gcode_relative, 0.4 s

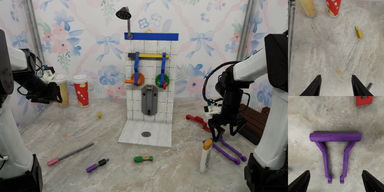R 262 -316 62, -1 0 -100, 41 -91 0, 88. L 369 375 167, 61 -13 -78, -8 -99 10, 51. Camera -317 18 484, 92 -2 -40, -2 -100 1

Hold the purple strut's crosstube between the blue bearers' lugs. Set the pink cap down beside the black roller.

T1 G91 G1 X0.0 Y0.0 Z0.0 A0.0 B0.0 C0.0 S88.8
T2 G91 G1 X-32.1 Y23.7 Z-18.2 A-3.9 B7.7 C13.6 S50.8
